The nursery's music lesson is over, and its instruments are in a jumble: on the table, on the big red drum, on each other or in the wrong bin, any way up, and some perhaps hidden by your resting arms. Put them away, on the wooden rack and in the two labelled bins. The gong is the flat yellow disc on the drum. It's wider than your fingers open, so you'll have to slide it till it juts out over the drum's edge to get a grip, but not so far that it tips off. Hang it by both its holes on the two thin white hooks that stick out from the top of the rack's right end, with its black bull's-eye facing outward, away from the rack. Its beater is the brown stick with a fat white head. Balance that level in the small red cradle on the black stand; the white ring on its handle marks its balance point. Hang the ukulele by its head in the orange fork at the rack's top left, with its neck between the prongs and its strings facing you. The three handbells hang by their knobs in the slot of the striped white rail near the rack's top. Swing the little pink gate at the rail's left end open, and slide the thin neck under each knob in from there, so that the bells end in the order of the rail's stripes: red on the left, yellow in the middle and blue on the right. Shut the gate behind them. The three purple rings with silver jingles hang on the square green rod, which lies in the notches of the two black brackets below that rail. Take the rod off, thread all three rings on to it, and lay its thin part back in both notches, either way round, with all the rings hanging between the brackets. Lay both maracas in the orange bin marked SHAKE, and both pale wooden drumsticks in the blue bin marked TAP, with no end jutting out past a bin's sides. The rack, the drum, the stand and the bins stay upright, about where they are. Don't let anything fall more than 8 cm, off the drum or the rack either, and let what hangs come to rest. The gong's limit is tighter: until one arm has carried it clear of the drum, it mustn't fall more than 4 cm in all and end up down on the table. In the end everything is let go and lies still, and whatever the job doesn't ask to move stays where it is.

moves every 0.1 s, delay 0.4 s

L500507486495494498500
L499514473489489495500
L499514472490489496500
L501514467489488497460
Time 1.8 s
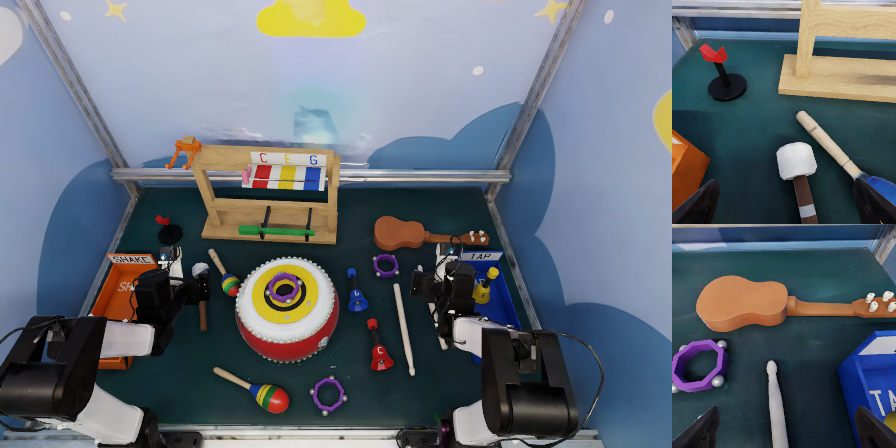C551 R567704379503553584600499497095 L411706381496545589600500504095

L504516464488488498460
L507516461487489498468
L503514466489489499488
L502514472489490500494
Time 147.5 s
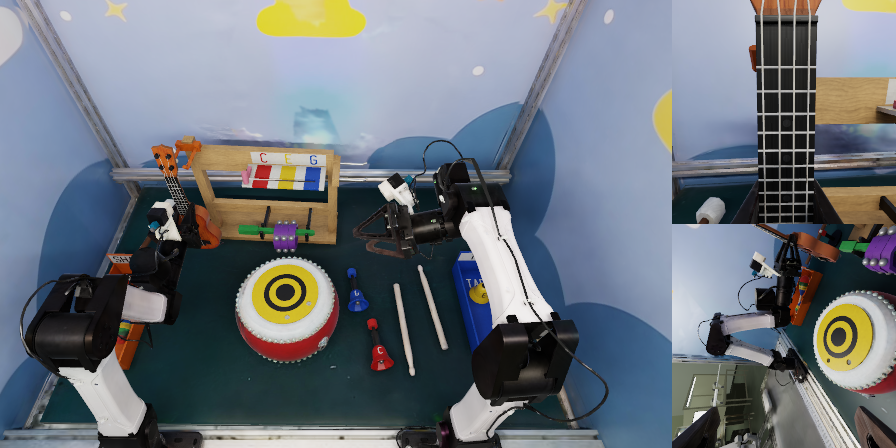C551 R515641357406534501532589533095 L415665403508476597600501492032

L502503517
L503504517
L503505517497501500490
L504506518496501500490
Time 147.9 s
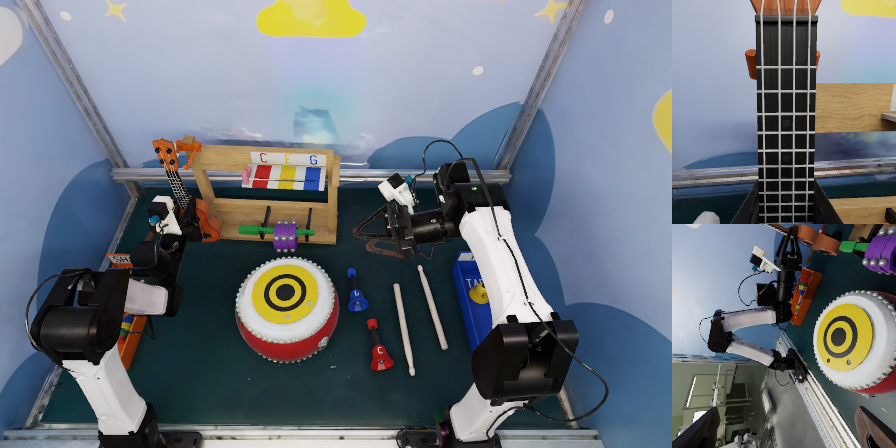C551 R515641357406534501532589533095 L415664406510474596599501490032

L503507520496501500490
L504508521496501500490
L504510520496501500490
L504510518496501500490
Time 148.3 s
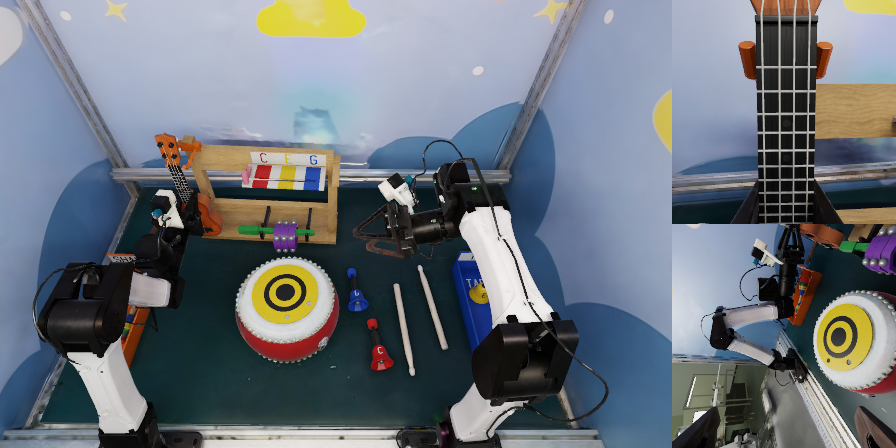C551 R515641357406534501532589533095 L415664411510473596599502490032

L503508512496501500490
L503509506497501500490
L503510503497501500490
L504510502497501500490
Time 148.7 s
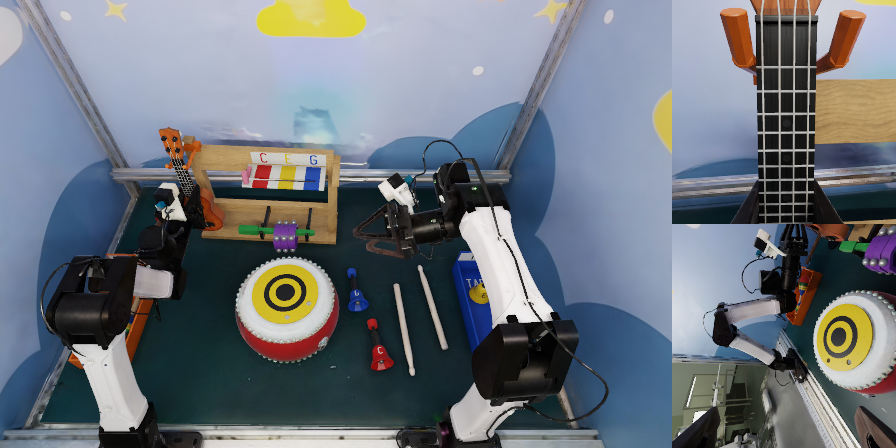C551 R515641357406534501532589533095 L415665417510474596599501490032

L504511501497501500490
L503511500
L503513500497500500490
L503511500497501500490
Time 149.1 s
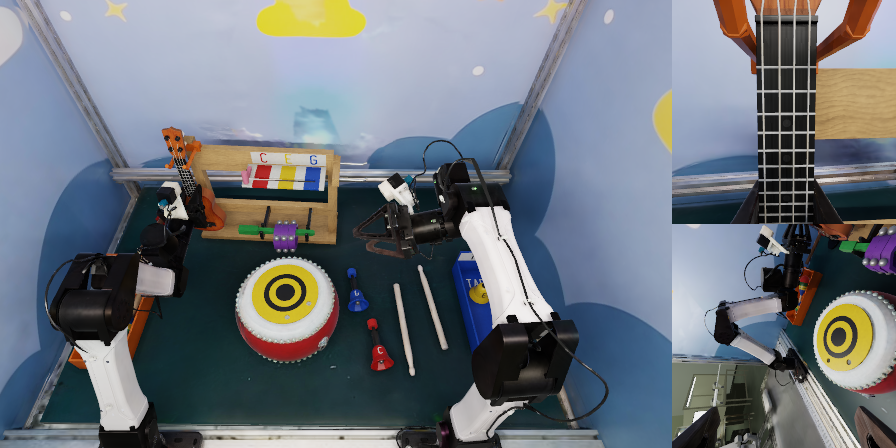C551 R515641357406534501532589533095 L415667419510476597599501490032

L503508499
L502507499
L503507499
L503506499
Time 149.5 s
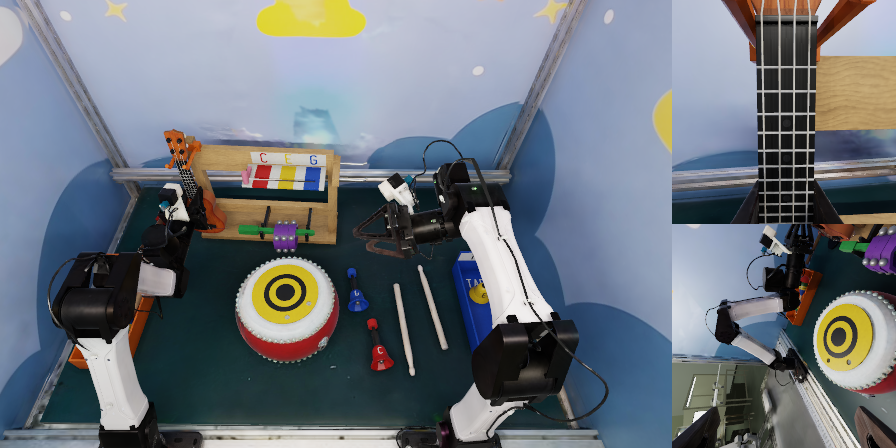C551 R515641357406534501532589533095 L416669419510478597599501490032

L503507499
L502507499
L502506499
L501505500
L500503500
L500502500
L500502500
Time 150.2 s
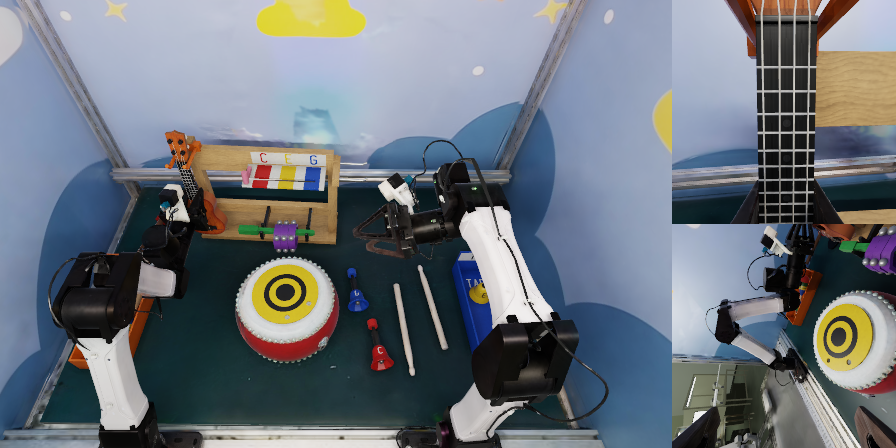C551 R515641357406534501532589533095 L416670419511478597599501489032

L500502500
L500502500
L500502500
L501502500
L501502500
L501502500
L501502500
L501502500499500500534
L501502500499500500534
L500502500499500500529
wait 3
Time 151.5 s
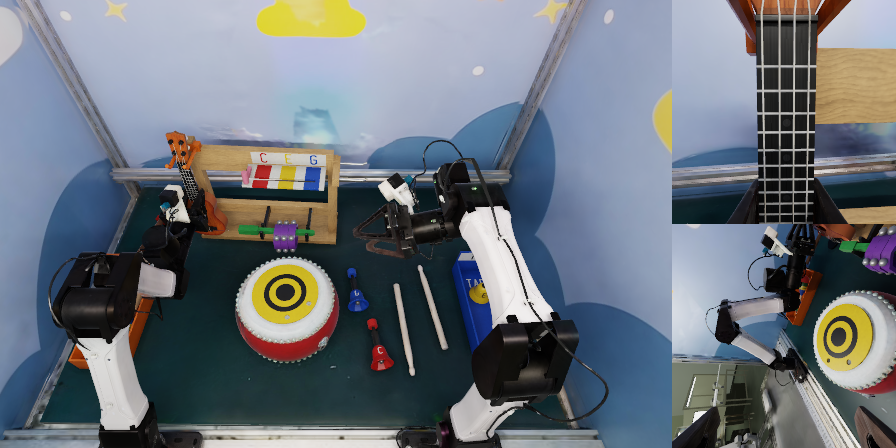C551 R515641357406534501532589533095 L416671419511479597599501489049

hold
L497498491502499500500
L495496481504499500500
L494502470502499500500
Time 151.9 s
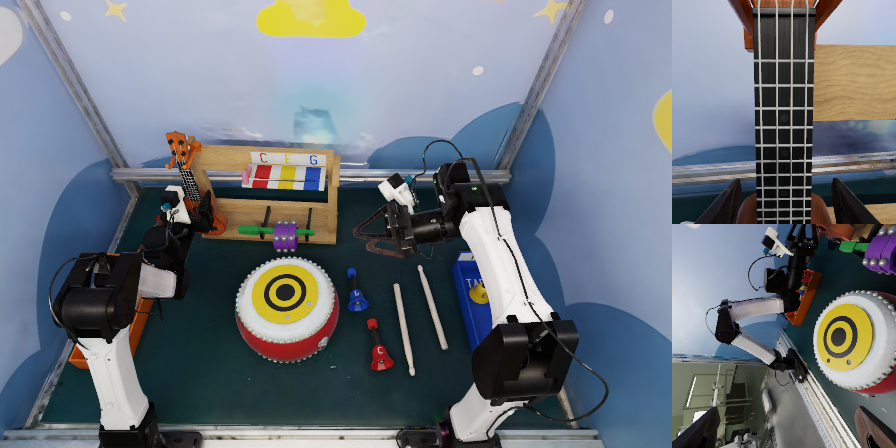C551 R515641357406534501532589533095 L416671419511479597599501489064

L493501465501500499500
L499502471494501495500
L503499481490502491500
L508495486486503488500
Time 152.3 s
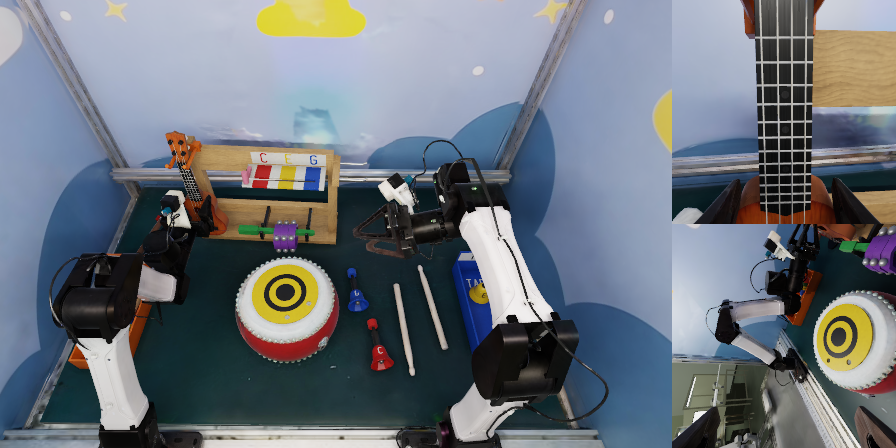C551 R515641357406534501532589533095 L416674416511482598599501489064

L513500485482504486500
L518508482477504484500
L523513480475505484500
L526515478473505484496
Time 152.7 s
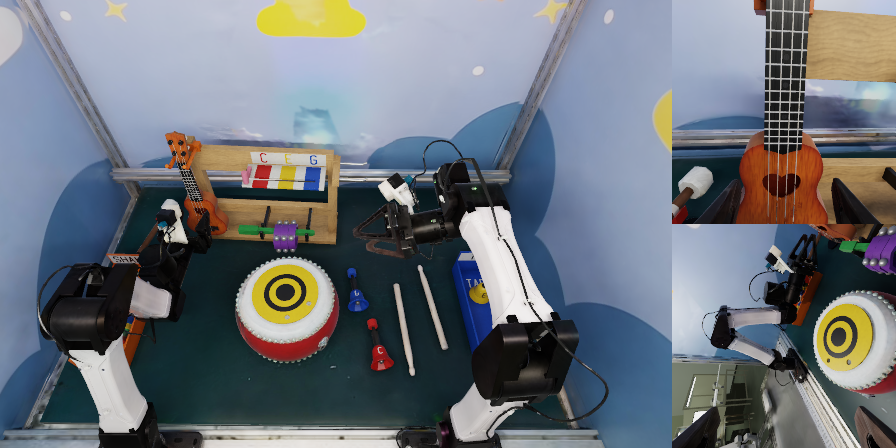C551 R515641357406534501532589533095 L416678407511490599599495489064

L525517476472504484500
L526517474472503485500
L526515474472503485500
L526509474473502486500
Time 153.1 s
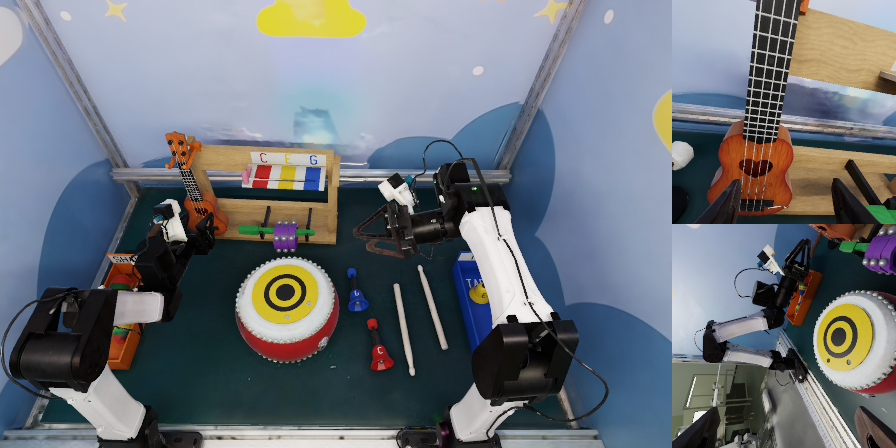C551 R515641357406534501532589533095 L422676402516506599597478486064

L525503473474501487500
L525500471474500488500
L525500468474500489500
L524501466473499491500
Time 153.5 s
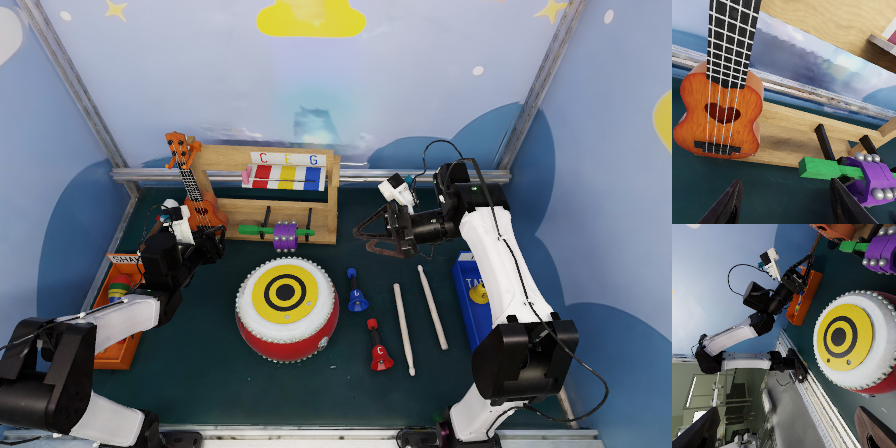C551 R515641357406534501532589533095 L430680395522527594592463489062

L522502464473498492500
L521500462472497493500
L519499460472496494500
L518497459472496495500
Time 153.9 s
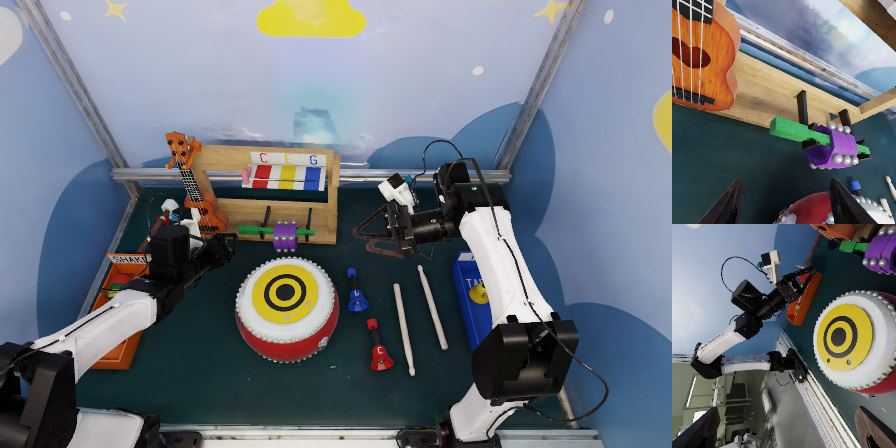C551 R515641357406534501532589533095 L439680387529546584587450497062

L517497457472495497500
L516497456472495499500
L516499455471494500500
L514503456470493502500
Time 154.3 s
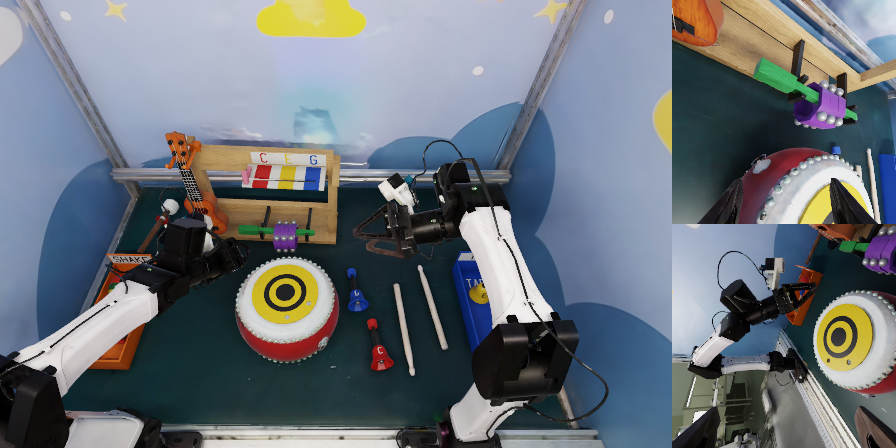C551 R515641357406534501532589533095 L449681375534567566582445513062

L511505458471493504500
L504505467478494504500
L503502471480493505500
L503501474482493505500
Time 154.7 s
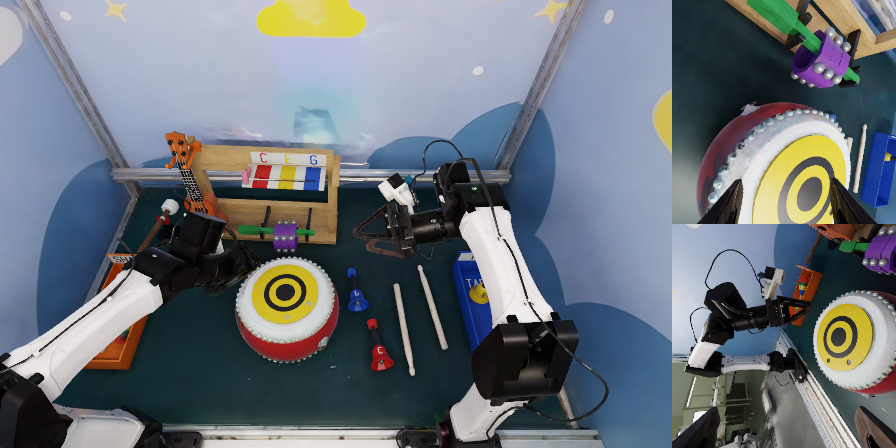C551 R515641357406534501532589533095 L456679364534581548581448529062

L506498478484494505500
L502499483488495504500
L501499486489495504500
L501499488490495505500
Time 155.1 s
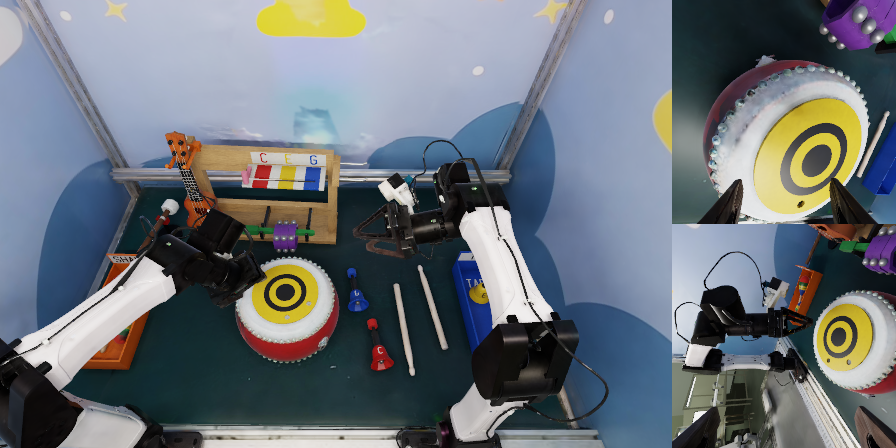C551 R515641357406534501532589533095 L460680355529591531581459543062

L504498490491496505500
L503498491492497504500
L501498494494497503500
L502498498496497503500
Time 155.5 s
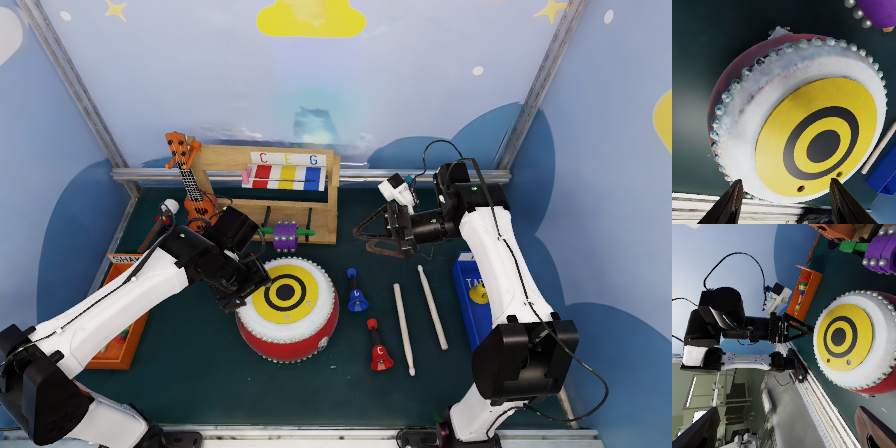C551 R515641357406534501532589533095 L462680350525595521580468551062

L504497500497498502500
L503497500
L499497499
L498497498
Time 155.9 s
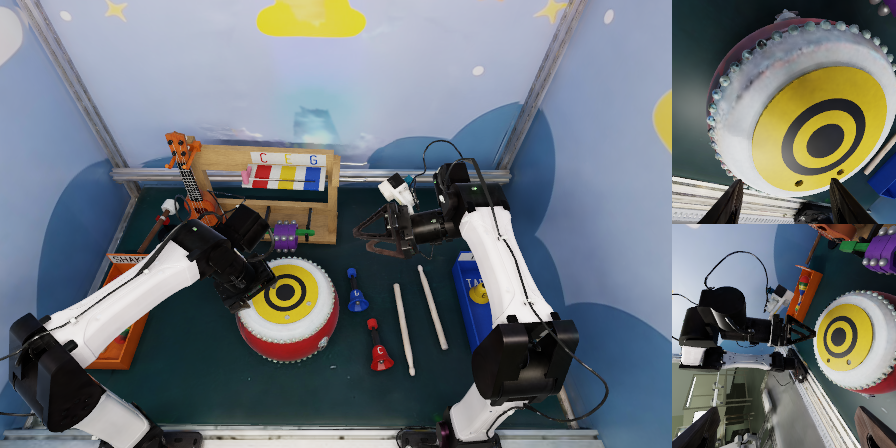C551 R515641357406534501532589533095 L464680349522596515579473555062

L498497498
L498497498
L498497498
L498497498
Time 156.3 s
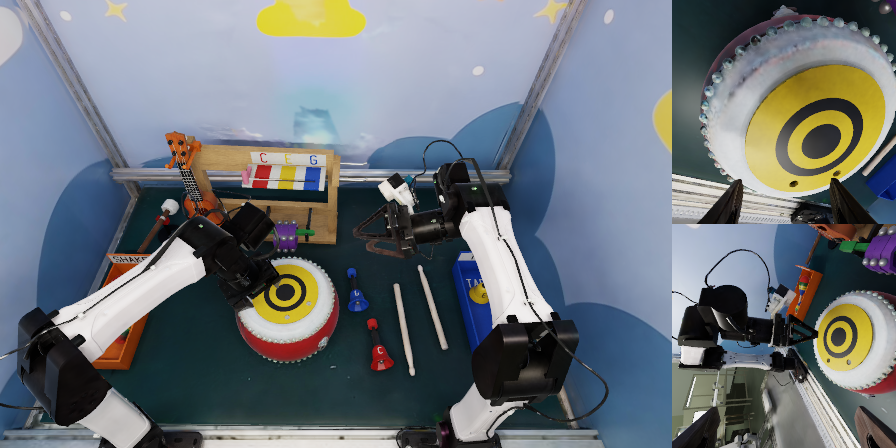C551 R515641357406534501532589533095 L466681350521597514579474556062

L498499499
hold
hold
hold
